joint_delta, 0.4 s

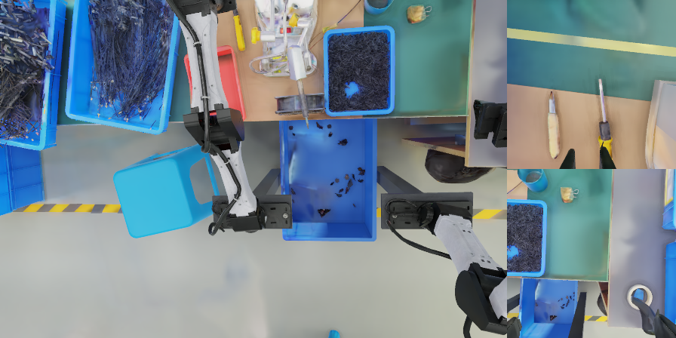R joints -12 76 98 -85 -5 -12, 270 -270 323, 47 0 -88, 2 -100 1, 92. L joints 5 150 148 -72 1 0, 562 279 88, 29 1 -96, 9 -100 1, 15. Camera 257 61 1032, -12 16 -98, -4 -99 -16

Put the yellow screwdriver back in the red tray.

L514432306573586473514
